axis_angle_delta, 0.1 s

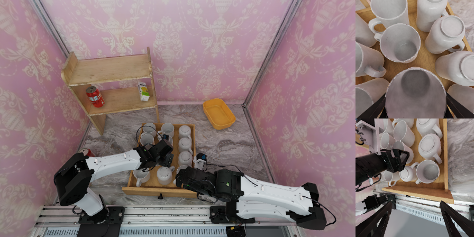R 105 -91 190, 40 42 -81, -9 -86 -49, 94. L 264 23 94, 50 -19 -84, -35 -94 0, 78. Camera -125 -55 890, 63 0 -77, 0 -100 -1

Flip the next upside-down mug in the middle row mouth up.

right rotation: -0.80 0.46 -0.39 0.1; gripper: 9.5
left position: 0.2 -0.1 -2.0; rotation: 0.92 0.39 0.00 1.0; gripper: 6.2
